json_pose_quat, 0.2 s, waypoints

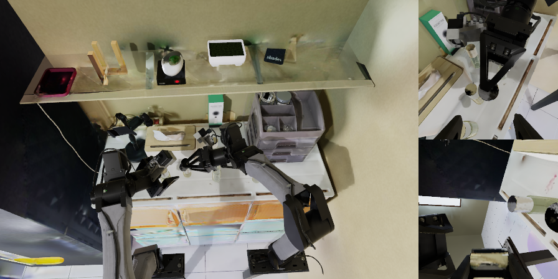R 284 86 180, -9 96 -28, 22 -26 -94, 37. L 243 139 225, 50 -67 -55, -84 -53 -12, 57. Camera -86 33 903, 55 -3 -84, -5 -100 0
{"right": {"position": [0.284, 0.086, 0.180], "rotation": [0.599, -0.792, -0.114, -0.029], "gripper": 0.037}, "left": {"position": [0.243, 0.139, 0.225], "rotation": [0.183, 0.756, -0.449, 0.439], "gripper": 0.057}}

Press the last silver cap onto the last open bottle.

{"right": {"position": [0.279, 0.093, 0.196], "rotation": [0.617, -0.775, -0.136, -0.024], "gripper": 0.000}, "left": {"gripper": 0.058}}
